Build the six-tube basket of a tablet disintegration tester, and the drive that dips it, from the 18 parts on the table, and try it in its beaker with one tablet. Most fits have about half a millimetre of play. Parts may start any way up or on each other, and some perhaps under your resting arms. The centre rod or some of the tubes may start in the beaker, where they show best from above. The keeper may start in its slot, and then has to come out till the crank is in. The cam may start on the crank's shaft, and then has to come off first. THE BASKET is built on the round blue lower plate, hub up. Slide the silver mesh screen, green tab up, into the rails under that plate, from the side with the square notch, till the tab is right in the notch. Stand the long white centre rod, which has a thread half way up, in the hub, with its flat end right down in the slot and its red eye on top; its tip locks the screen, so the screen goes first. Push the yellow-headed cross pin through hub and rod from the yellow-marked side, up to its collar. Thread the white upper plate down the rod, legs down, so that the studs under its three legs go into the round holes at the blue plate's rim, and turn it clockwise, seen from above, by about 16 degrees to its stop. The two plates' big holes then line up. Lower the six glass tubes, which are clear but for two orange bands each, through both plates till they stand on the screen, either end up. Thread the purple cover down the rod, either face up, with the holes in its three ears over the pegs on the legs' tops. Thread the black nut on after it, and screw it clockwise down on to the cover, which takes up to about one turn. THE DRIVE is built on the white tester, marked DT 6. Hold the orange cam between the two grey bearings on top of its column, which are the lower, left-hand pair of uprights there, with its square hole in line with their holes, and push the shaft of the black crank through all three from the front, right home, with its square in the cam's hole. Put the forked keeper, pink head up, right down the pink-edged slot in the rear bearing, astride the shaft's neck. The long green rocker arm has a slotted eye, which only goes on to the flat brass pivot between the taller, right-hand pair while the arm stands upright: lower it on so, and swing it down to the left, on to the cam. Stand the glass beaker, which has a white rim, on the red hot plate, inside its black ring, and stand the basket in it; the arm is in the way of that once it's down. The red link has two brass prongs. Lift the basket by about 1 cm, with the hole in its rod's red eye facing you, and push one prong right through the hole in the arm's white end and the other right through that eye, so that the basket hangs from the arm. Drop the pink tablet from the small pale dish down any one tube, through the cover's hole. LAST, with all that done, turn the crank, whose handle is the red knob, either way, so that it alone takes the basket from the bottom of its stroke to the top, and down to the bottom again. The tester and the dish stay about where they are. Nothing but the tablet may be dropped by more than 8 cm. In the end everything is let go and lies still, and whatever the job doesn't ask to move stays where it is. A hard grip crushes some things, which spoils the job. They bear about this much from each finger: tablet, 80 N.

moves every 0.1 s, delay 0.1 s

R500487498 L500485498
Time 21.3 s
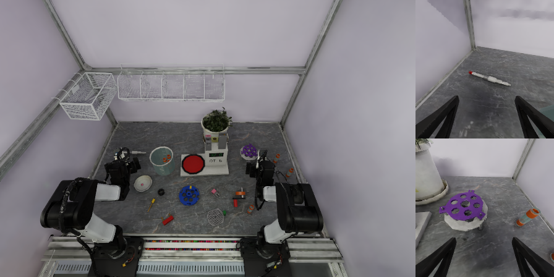C550 R569701378512547588599498488091 L394694380468534588594504533092

R500475496 L500470495
R497452491499499500500 L506446487497502499500
R494436488498499500500 L512431481493505499500
R483438475489496500500 L526440465479511497460
R472454460477493500500 L538464448464516496460
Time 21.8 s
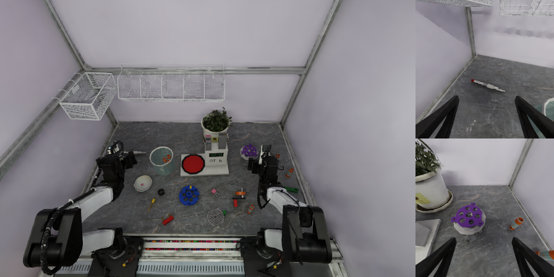C550 R567680376511542590599499489091 L396668377471530591595503530073

R465474446466492500460 L546491434451519495460
R465486437460492500460 L549504424443521496477
R467491431458493499460 L547503420445520496487
R470489428459494499478 L543497419449519496500
R476489433463495498487 L532502428456515497500
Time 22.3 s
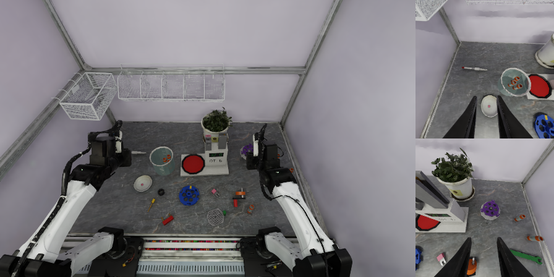C550 R549660360496569572600500506033 L415654360495569572600506500030

R481491439466497497500 L522508437461511498500
R487496447471498497500 L511511453472506500500
R490495453475499497500 L504507468483502500500
R498498466483501497500 L499504480491500500500
R502501477489502498500 L499500488496499499500
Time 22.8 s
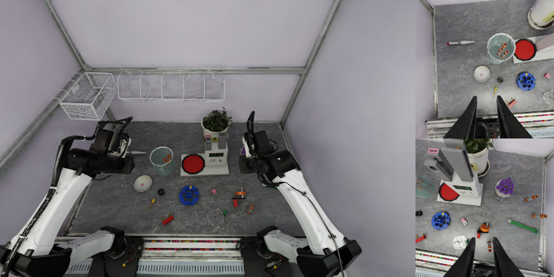C550 R540653345492587548599503513031 L421656346501588547599504489030

R505503485493502498500 L499497493
R504501490496501498500 L500496495
R503499494 L500495497
R502498496 L500495498
R501497498 L500497499
